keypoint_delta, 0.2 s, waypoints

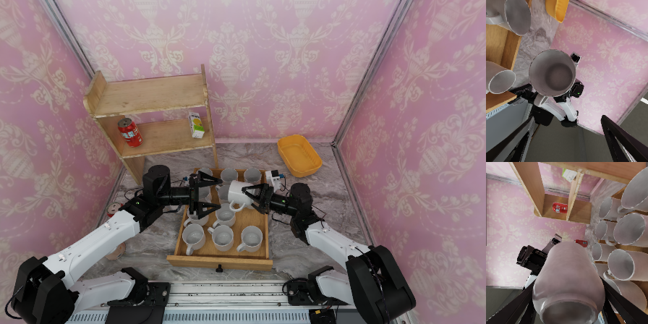R 10 652 388, -94 6 34, 11 99 13, 74. L -84 601 359, 97 19 16, 11 -90 42, 94. Camera 890, 0 77 63, 100 1 0

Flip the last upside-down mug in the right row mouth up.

R500482500506492495496466509 L504499505500493501500501498
